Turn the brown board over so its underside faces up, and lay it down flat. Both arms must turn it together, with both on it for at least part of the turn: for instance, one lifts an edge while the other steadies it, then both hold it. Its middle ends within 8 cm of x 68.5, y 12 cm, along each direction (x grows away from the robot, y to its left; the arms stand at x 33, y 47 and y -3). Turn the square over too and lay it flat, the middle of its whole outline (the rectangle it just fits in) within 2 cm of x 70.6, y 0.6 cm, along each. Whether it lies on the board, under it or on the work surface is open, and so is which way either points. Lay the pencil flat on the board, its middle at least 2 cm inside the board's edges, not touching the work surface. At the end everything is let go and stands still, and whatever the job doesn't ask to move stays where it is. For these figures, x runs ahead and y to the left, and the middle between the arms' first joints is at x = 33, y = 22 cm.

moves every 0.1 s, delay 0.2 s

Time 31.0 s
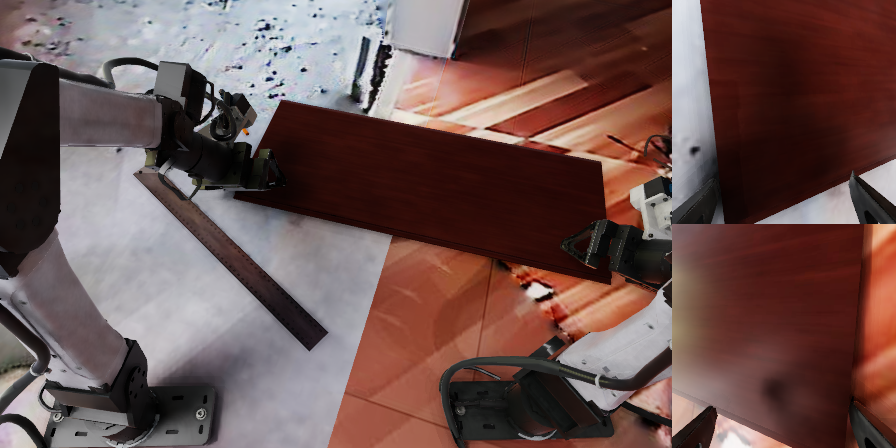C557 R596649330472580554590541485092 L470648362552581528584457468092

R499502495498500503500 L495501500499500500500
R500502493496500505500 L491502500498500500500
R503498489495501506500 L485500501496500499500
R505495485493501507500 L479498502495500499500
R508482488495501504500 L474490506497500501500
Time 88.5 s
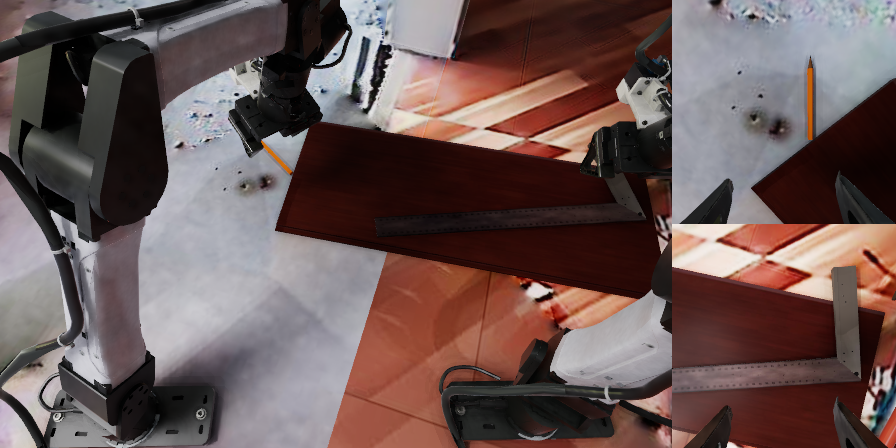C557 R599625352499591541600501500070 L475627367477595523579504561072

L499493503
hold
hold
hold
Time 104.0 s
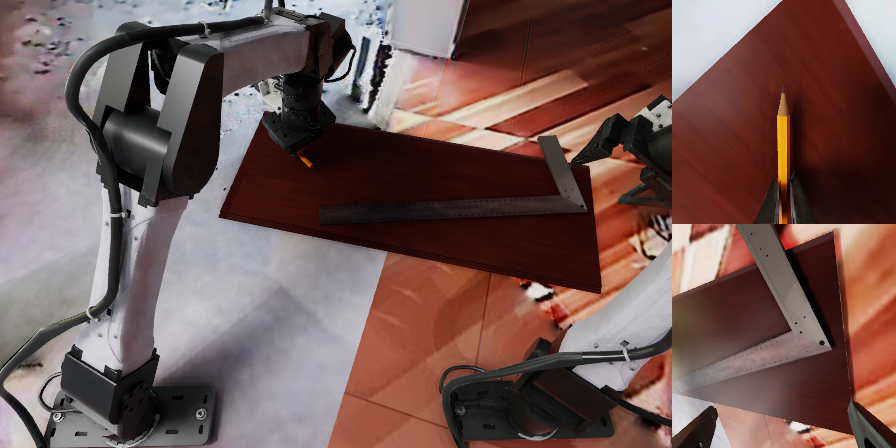C557 R598631351467592522581540458091 L483649380488598516578500563007

R529479493502501486500 L499508498
R529479492503501486500 L500504499
R528478492503501486500
R528479492502501486500
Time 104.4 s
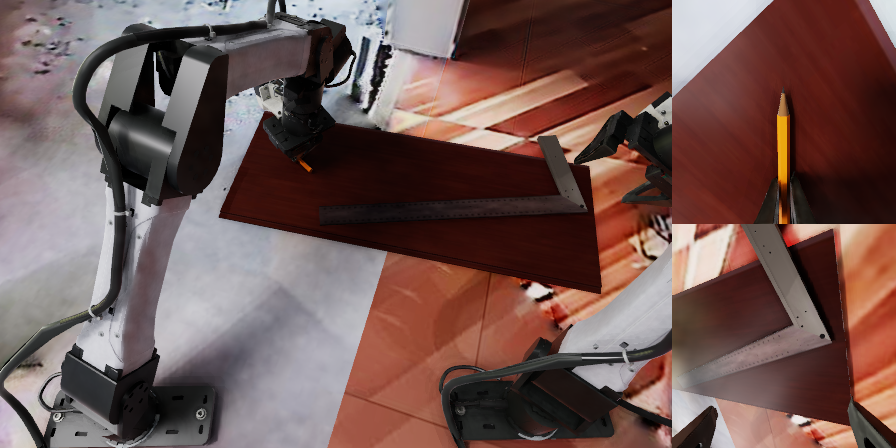C557 R598629350466591522581540458091 L483652379486598514578502563007

R528482494502501486500
R528485496502501486500
R528487495502501487500
R528487495502501487500
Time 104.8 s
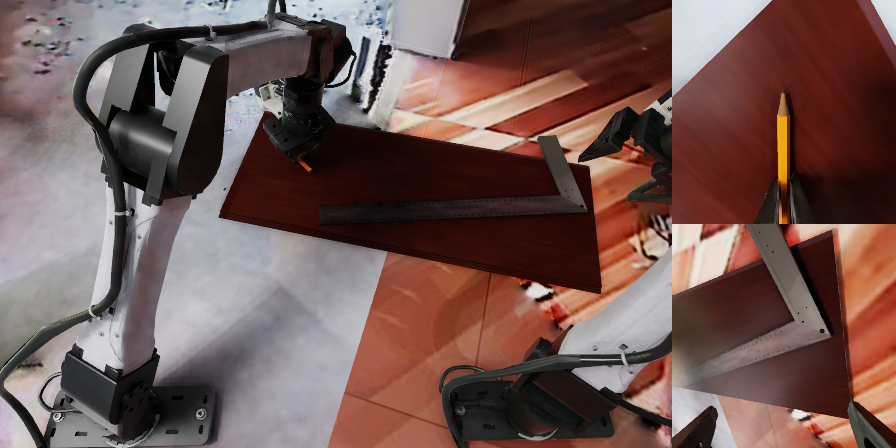C557 R598627349467592523581540458091 L483652379486598514578502563007

R528487495502501487500
R523490495500500488500
R516495495498500490500
R511501495497500494500
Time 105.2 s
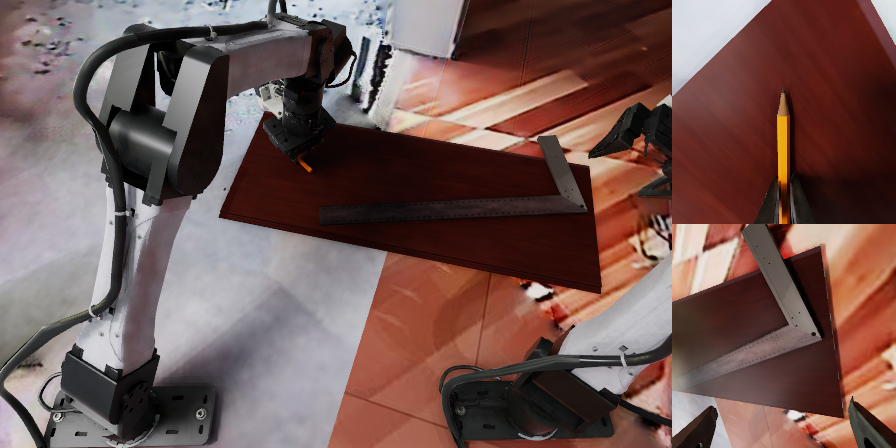C557 R602623349472592526583537459091 L483652379486598514578502563007

R507503495497500496500
R504502497
hold
hold
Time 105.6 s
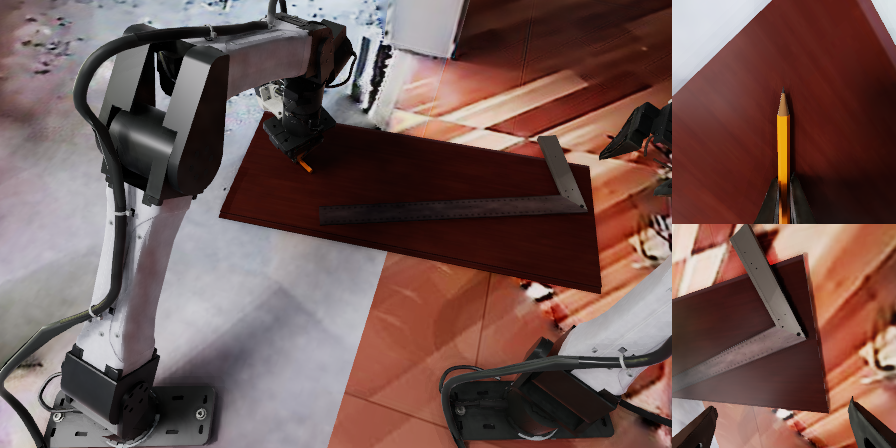C557 R604623348477594524585531458091 L483652379486598514578502563007

hold
hold
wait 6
L500500501500500500521
L500500501500500500521
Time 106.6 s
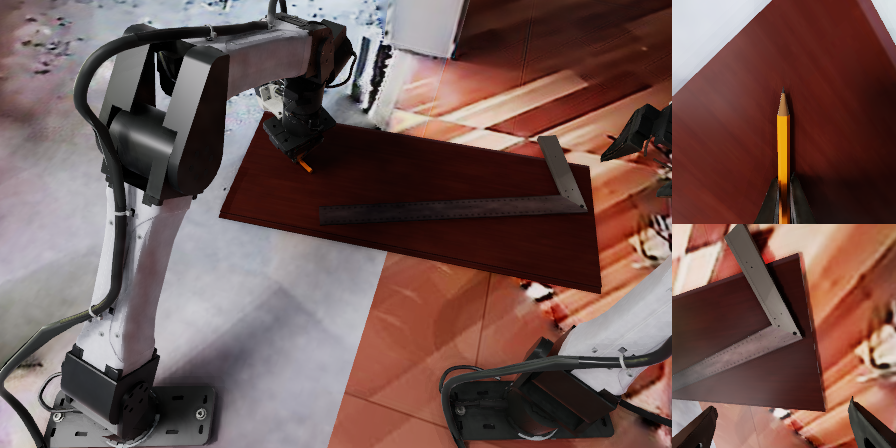C557 R605623347478595523585531458091 L483652379486598514578502563007

L500500500500500500515
hold
hold
hold
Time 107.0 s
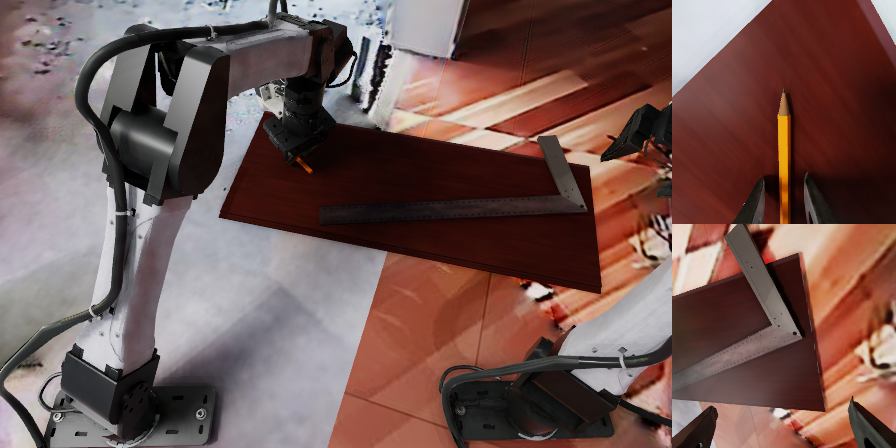C557 R605623347477595524585531458091 L483652379486598514578503563026

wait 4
L500495501
L500490500
L497476498501500499510
L494464494500500499509
L487450489501500499519
L483435488504500497516
L479425485507500496523
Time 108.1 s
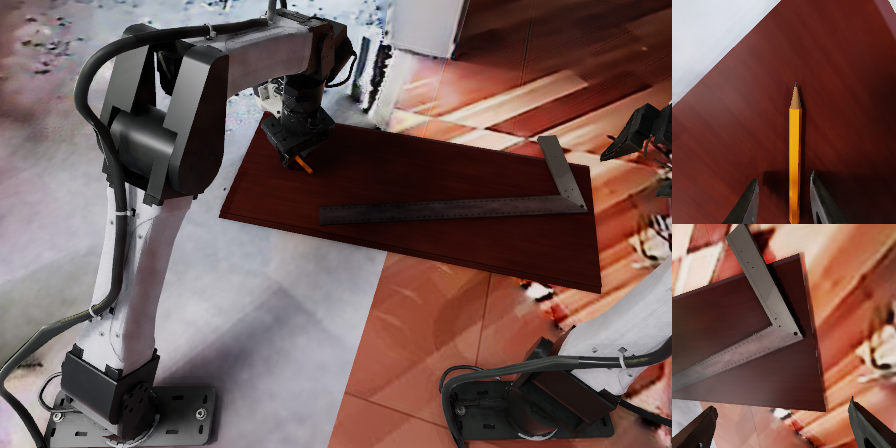C557 R605623347477594524585531458091 L482649376483598509578508563043

L475424482507500496516
L474441481504500498515
L476458483501500499508
L483477488
